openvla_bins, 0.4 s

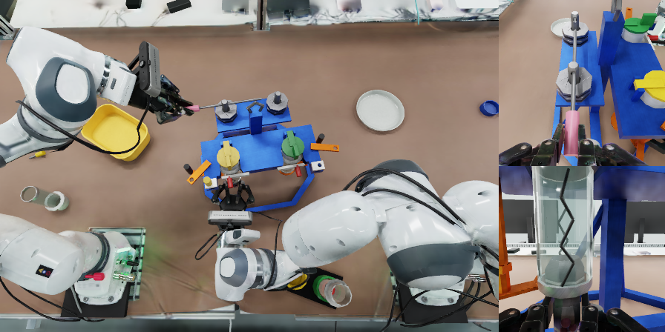R -47 35 843, 1 -93 38, 100 1 -2, 30. L -164 -150 696, 67 14 72, 16 93 -33, 16. Camera 934, -2 -33 -94

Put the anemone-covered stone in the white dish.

128 128 128 128 128 128 92 139 126 129 128 128 128 1
